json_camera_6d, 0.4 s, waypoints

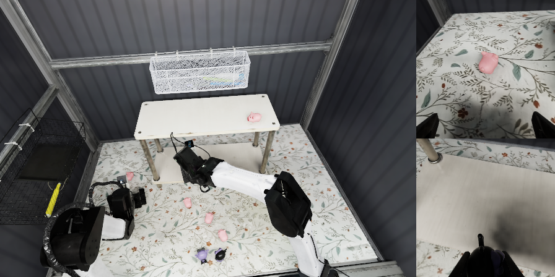R -60 121 897, -18 1 98, 96 -24 18, 33. L -339 227 941, -29 -29 91, 95 -17 25, 94. Camera 874, -4 -69 -72
{"right": {"position": [-0.060, 0.121, 0.897], "rotation": [-0.236, -0.971, -0.029, 0.955, -0.237, 0.176], "gripper": 0.033}, "left": {"position": [-0.339, 0.227, 0.941], "rotation": [-0.082, -0.943, -0.324, 0.955, -0.168, 0.246], "gripper": 0.094}}

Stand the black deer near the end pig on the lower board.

{"right": {"position": [-0.084, 0.103, 0.930], "rotation": [-0.084, -0.990, -0.112, 0.995, -0.090, 0.050], "gripper": 0.029}, "left": {"position": [-0.339, 0.227, 0.941], "rotation": [-0.082, -0.942, -0.324, 0.955, -0.168, 0.246], "gripper": 0.094}}
